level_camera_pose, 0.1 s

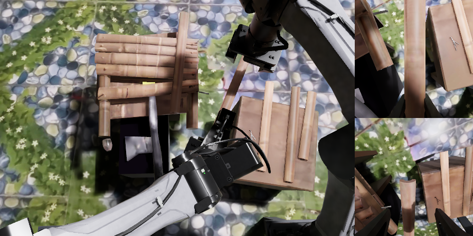R 179 547 299, 7 100 5, 92 -4 -39, 64. L 83 603 97, 17 88 44, 92 2 -39, 22. Camera 943, 1 96 28, 100 -1 0
R545637325507600505592496461064 L521651274517588544592502461022

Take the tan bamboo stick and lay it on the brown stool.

R545643327505600508592498461065 L523650274518587546592501461000
